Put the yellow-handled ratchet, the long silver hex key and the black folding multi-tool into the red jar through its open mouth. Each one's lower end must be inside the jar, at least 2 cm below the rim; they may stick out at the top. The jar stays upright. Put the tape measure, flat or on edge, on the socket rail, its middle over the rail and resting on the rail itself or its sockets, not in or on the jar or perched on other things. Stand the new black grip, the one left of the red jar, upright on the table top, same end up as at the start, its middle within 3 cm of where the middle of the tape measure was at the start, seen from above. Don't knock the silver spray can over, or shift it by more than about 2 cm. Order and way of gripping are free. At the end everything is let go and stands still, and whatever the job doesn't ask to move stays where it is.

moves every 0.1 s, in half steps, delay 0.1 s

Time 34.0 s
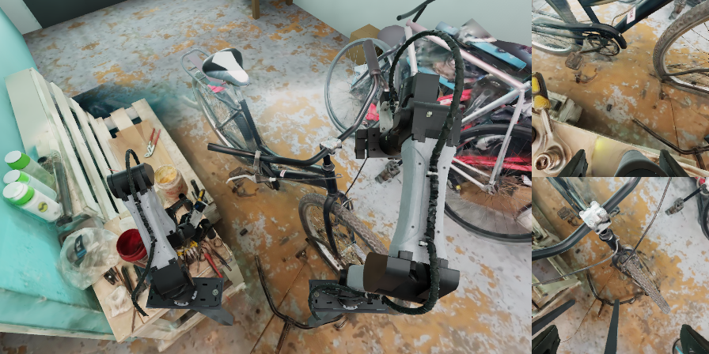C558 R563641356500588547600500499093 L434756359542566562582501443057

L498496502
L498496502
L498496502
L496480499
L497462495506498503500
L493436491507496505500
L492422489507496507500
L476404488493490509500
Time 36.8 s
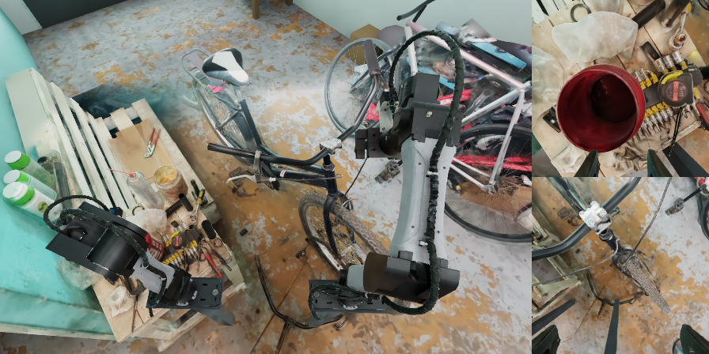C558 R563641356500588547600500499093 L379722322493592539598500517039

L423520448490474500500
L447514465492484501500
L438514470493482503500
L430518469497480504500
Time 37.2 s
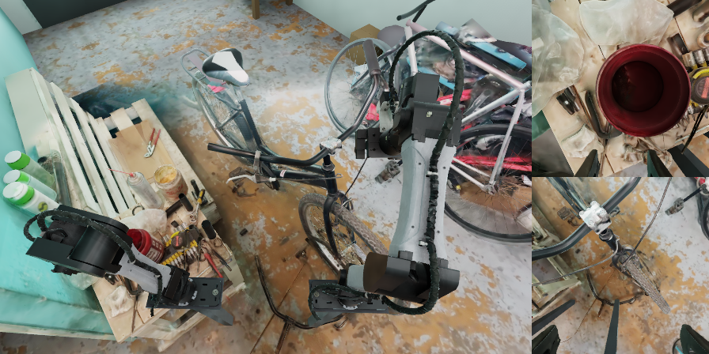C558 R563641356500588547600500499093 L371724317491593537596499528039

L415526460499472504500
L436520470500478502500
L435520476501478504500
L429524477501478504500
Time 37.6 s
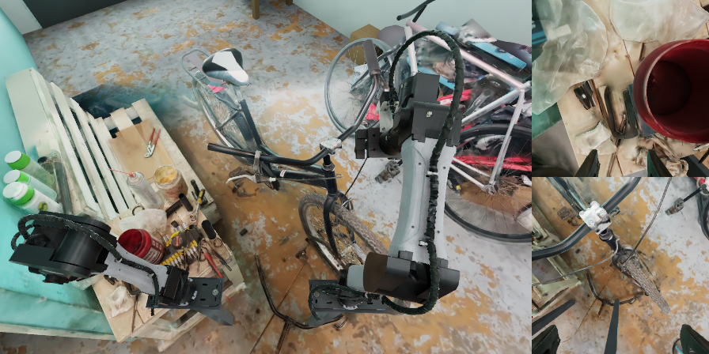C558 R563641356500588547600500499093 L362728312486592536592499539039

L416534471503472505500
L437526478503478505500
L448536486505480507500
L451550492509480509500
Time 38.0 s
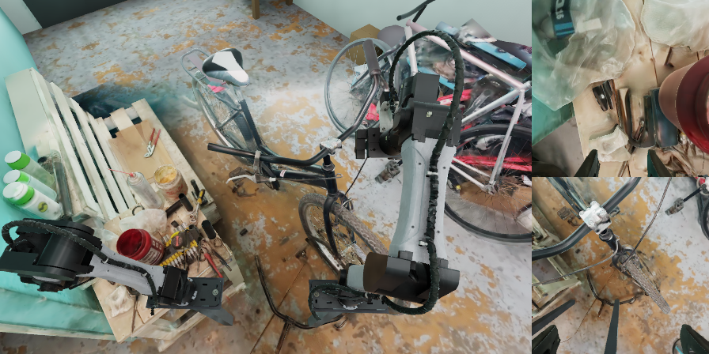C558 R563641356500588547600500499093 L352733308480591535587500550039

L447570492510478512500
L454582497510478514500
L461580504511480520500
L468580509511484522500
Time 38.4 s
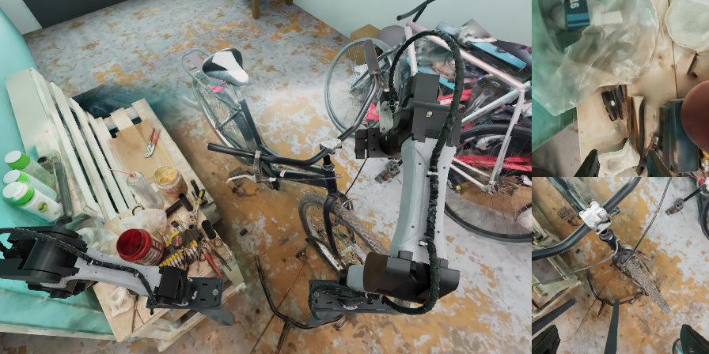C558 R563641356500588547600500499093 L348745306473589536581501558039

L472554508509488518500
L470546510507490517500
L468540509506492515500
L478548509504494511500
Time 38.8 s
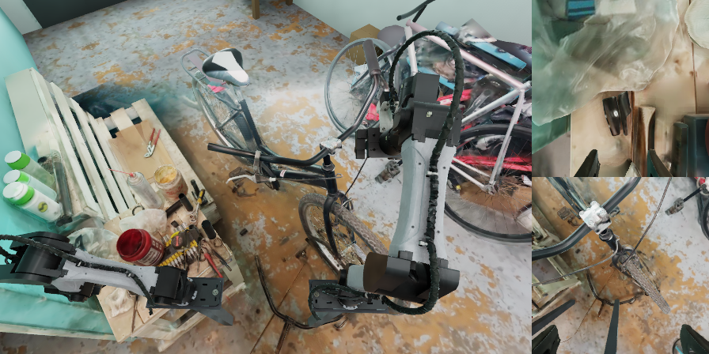C558 R563641356500588547600500499093 L345757307464585538577504564039

L485550508503496507500
L481538507503496507500
L479524507503498507500
L483520505
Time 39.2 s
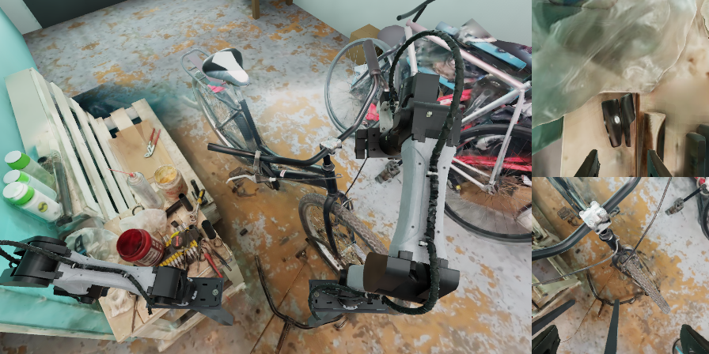C558 R563641356500588547600500499093 L345763307463585538575504566039

L489520504
L493524503500500498500
L497526504
L497528504
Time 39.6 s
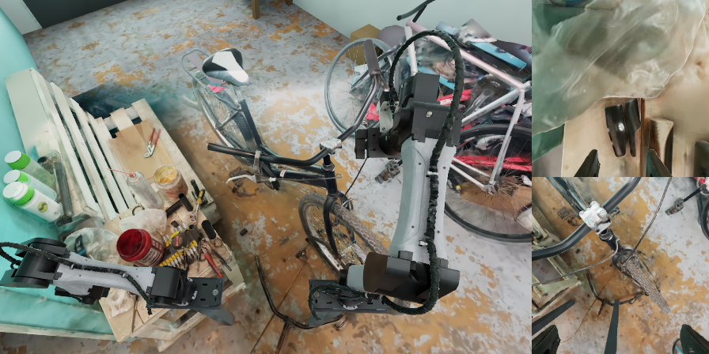C558 R563641356500588547600500499093 L344765307461584538575504566039

L501528504
L504524503
L502516502
L497510504
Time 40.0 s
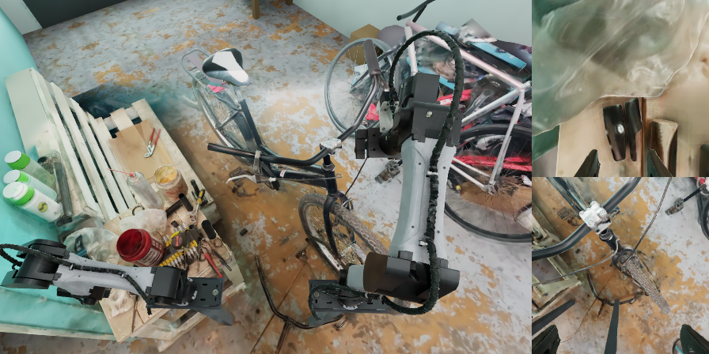C558 R563641356500588547600500499093 L344768307462584538575504566039

L497510504
L497510504
L500510502
L502510502
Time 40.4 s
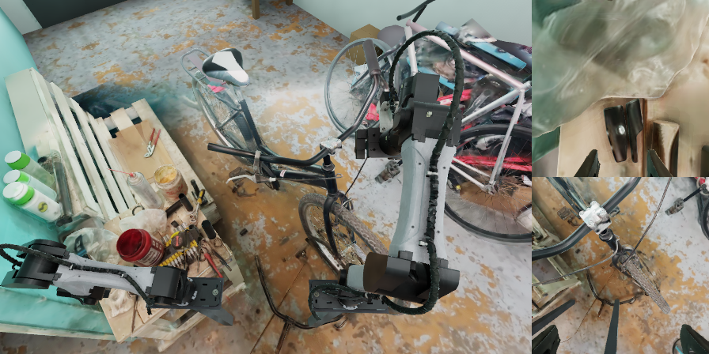C558 R563641356500588547600500499093 L344768307462584538575504566039

L502510502
L501510504
L502510502
L502510502
L502510502
L502510502
L502510502
L502510502
L502508502
L500508502
L500508502
L500508502
L502508502
L502508502
L502508502
L502508502
L502508502
L502508502
L502506502
L502504502
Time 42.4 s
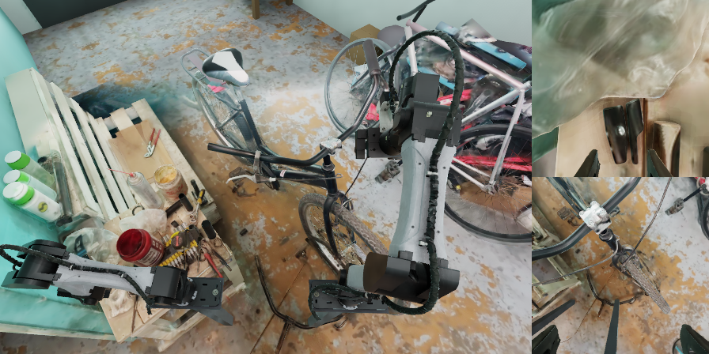C558 R563641356500588547600500499093 L344769307462584538575503566039

hold
hold
L498512498501498496500
L497524495
L499534494499498494500
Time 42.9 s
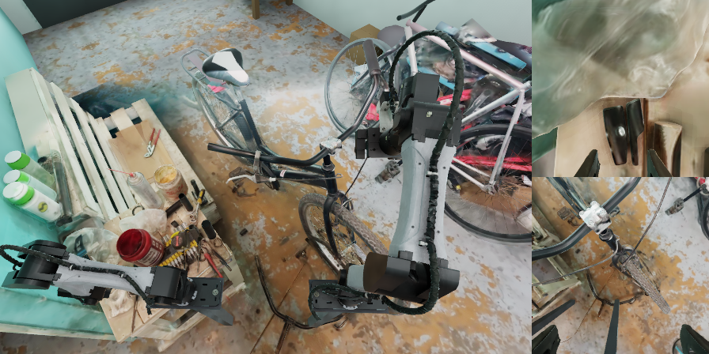C558 R563641356500588547600500499093 L343770307462584538575503566039

L505536493499498494500
L507524495499498494500
L505520495
L503516494
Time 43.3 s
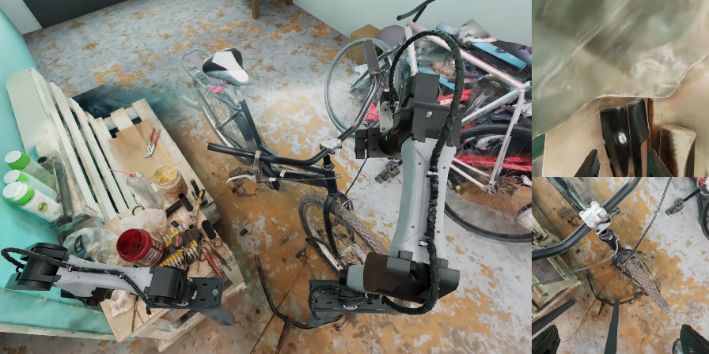C558 R563641356500588547600500499093 L343775307464585538575502566039

L503516496
L503516494
L499516494499498496500
L497512495
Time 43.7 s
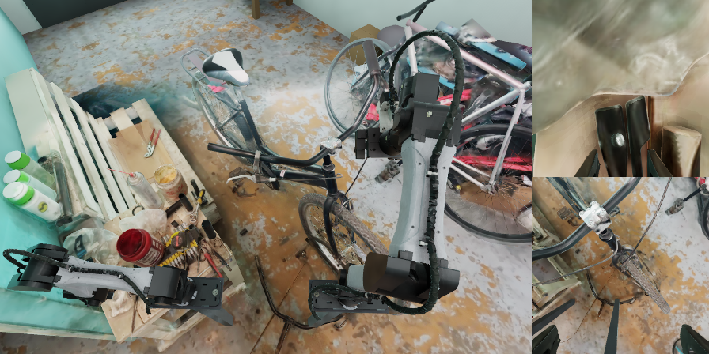C558 R563641356500588547600500499093 L344777307465586538575501566039

L497512493
L503516492
L505514493
L505510493
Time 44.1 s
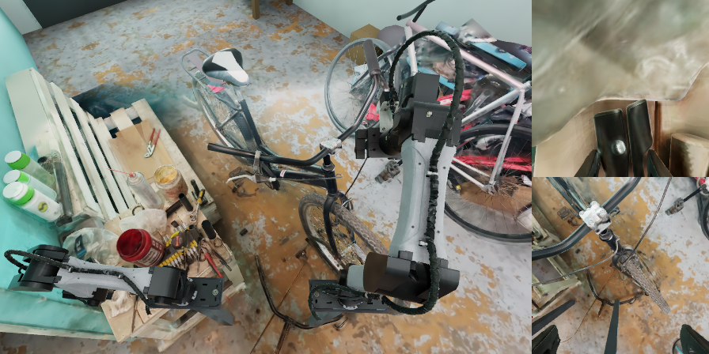C558 R563641356500588547600500499093 L342779308464585539575501566039

L507510491
L509510491
L509510491
L509510491
L511510492
L509510491
L511510492
L509510491
L509510491
L509510491
L509510491
L509510491
L511510492
L511510492
L511510492
L511510492497498495461
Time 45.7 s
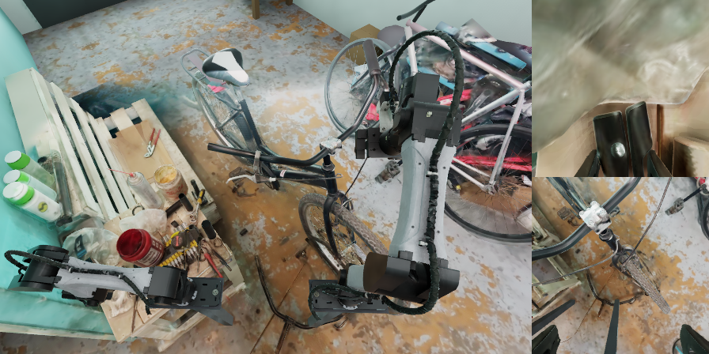C558 R563641356500588547600500499093 L342779308464585539575501566039

L511510492497498495461
L511508492497498495464
L511508492497498495464
L513510492497498495464
L513510492
L513510492
L511508492
L511508492
L511508492
L511508494
L511508494
L511508492
L511496492
L509482491498498498490
L510466489498498500490
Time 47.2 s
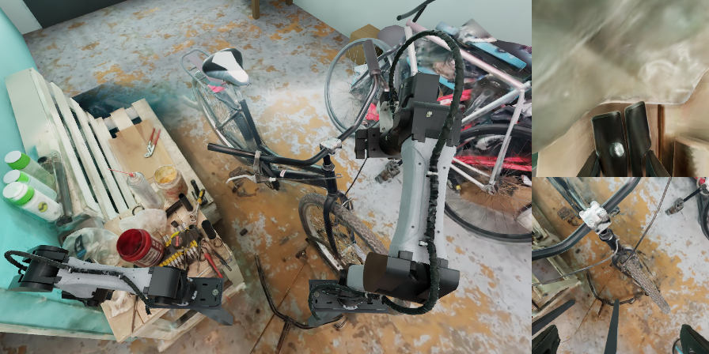C558 R563641356500588547600500499093 L341779308464585539575501567036

L504446490
L495406491492496499490
L480368497488498496490
L467336501484498496490
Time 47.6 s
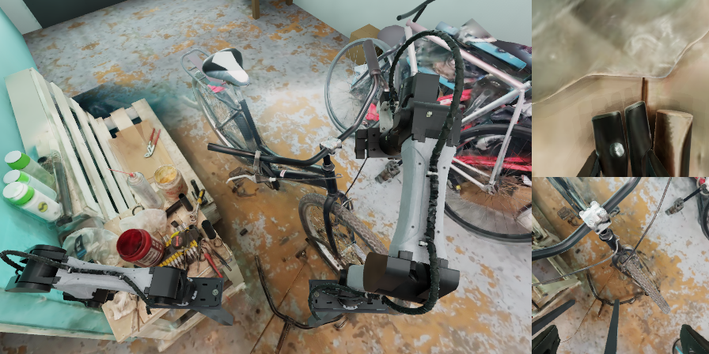C558 R563641356500588547600500499093 L348772305470589535573497568036

L469326503481496491490
L496334510479496480490
L524348514474494470490
L538352514473492465490
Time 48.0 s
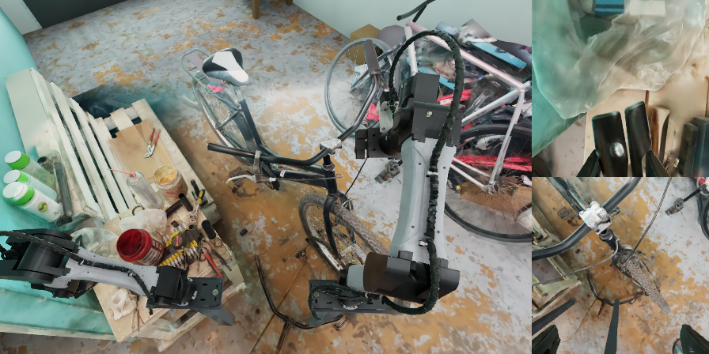C558 R563641356500588547600500499093 L342749305472592527572502570036

L546350515471490465490
L568360529475486468490
L589370540478484472490
L602408546487484480490
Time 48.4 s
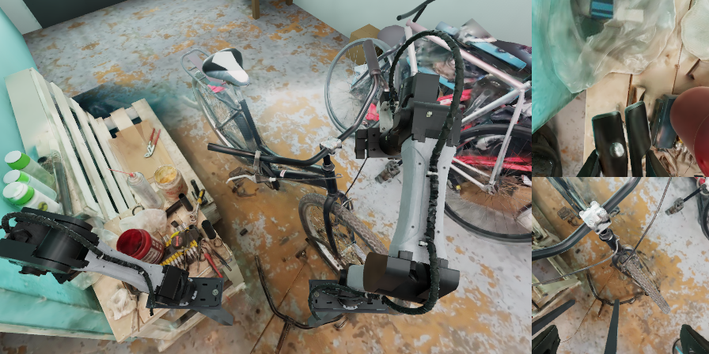C558 R563641356500588547600500499093 L346729309485598514569500572036

L598438546494484487490
L589460542501482494490
L560472528502486498490
L547474534505488505490
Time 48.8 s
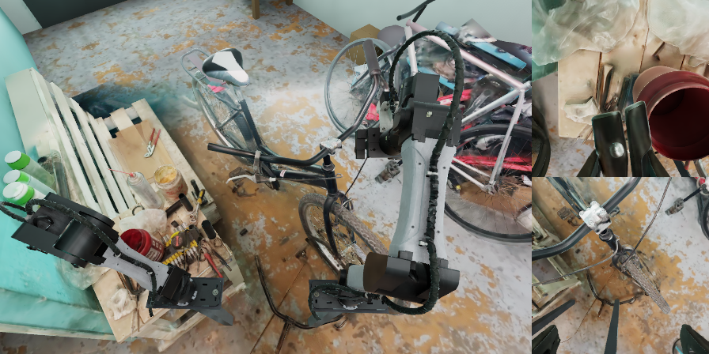C558 R563641356500588547600500499093 L362722316495599510566496575036

L537474538508488511490
L538476544510490514490
L528474543510492516490
L512472538512492516490
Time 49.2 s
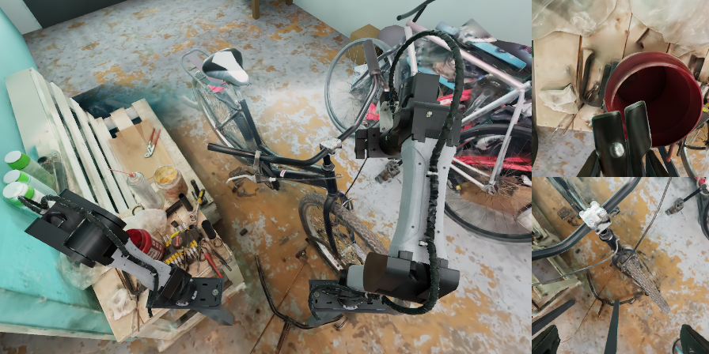C558 R563641356500588547600500499093 L372723320497600509562495578036

L501474531510492516490
L500474528510494516490
L500474526510496514490
L500474526510498514490
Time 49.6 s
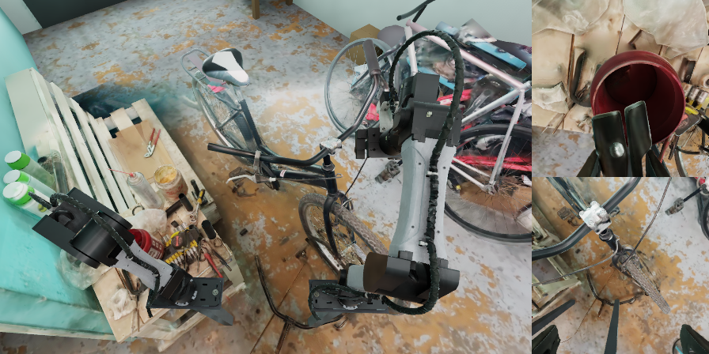C558 R563641356500588547600500499093 L375723323495599511559494580036

L500474526510498514490
L502474527510498514490
L502474527510498514490
L498474524510498514490
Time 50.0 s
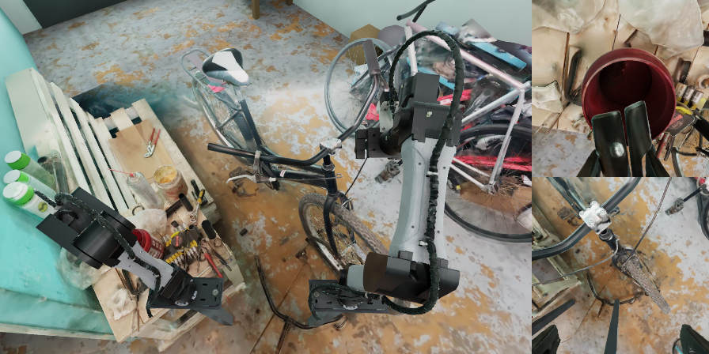C558 R563641356500588547600500499093 L378723324495599511558494581036

L493474521508500513490
L489474519508500513490
L487474518508500513490
L487474516508502513490
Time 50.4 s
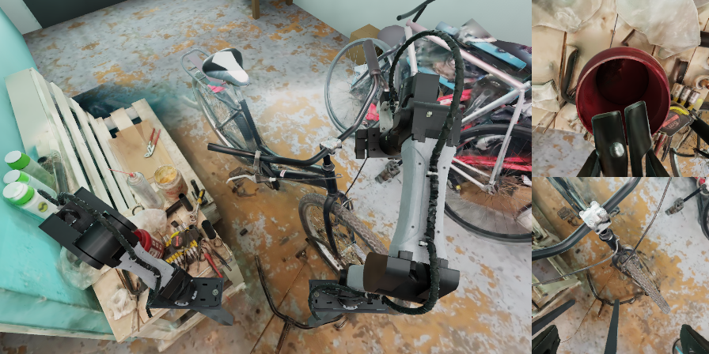C558 R563641356500588547600500499093 L378723325494599512558494582036

L487474516508502513490
L489474517508502513490
L489474517508502513490
L489474517508502513490
L489474517506502513490
L489474517506502513490
L487474516506502513490
L488474514506502513490
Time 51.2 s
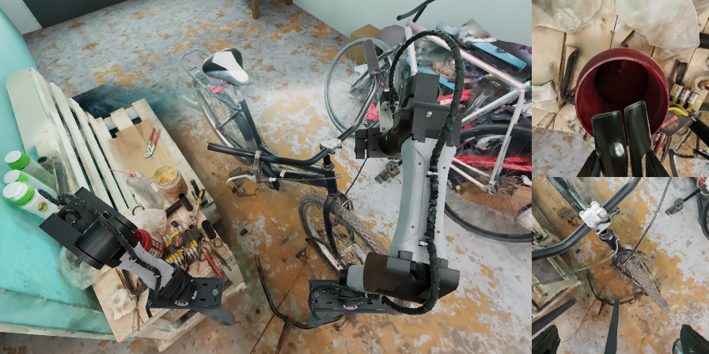C558 R563641356500588547600500499093 L378723325494599512557493582036

L488474514508502513490
L488474514508502513490
L488474514508502513490
L488474514506502513490
L488474514506502513490
L488478512506502511490
L490484511505502509490
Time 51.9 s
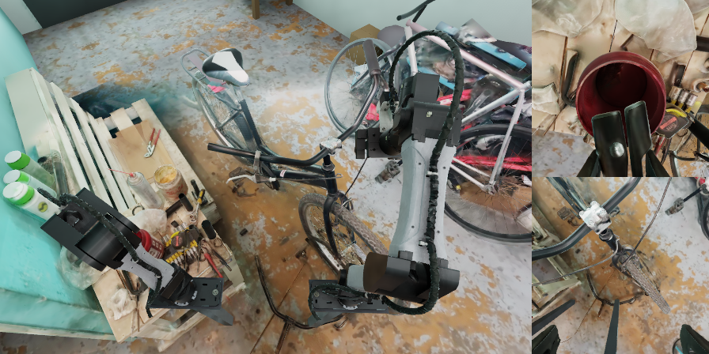C558 R563641356500588547600500499093 L378722326492599513558494581036

L492484511505502509490
L491484509505502509490
L491484509505502509490
L493486509503502509490
L493486509503502509490
L493486509503502509490
L492496511501502504490
L492506511500502500490
L490520511497502495490
L490532511493502491490
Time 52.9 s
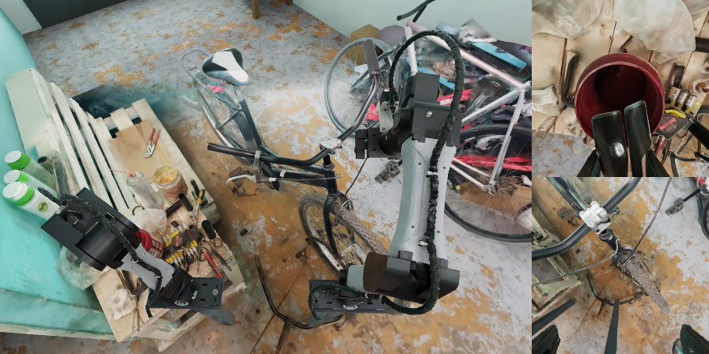C558 R563641356500588547600500499093 L378722326493599513558494581036

L486536512493502491490
L486534514493502491490
L486534514495502493490
L486534514495502493490
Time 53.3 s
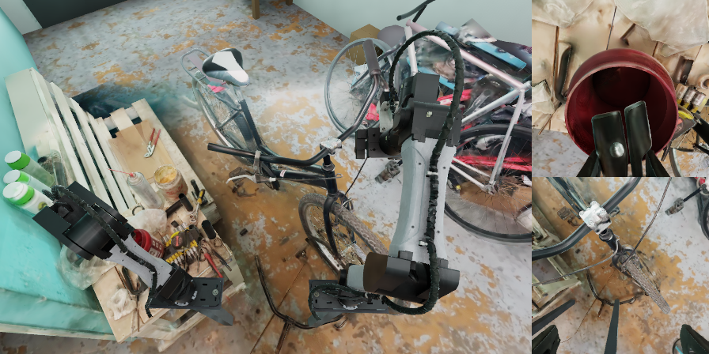C558 R563641356500588547600500499093 L378729326500600508558493581036

L488536512495502493490
L488536512493502491490
L490534511493502493490
L492534511495502493490
